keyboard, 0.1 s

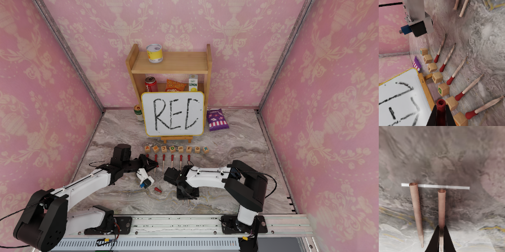R -10 860 245, 2 100 -1, 100 -2 5, 5. L -174 768 371, 79 53 32, -46 84 -27, 10. Camera 874, 0 78 63, 100 1 0

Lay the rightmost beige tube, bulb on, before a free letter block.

R> d1 r10 w3 k1 q2 j3 x5 L> d14 f4 w3 x4
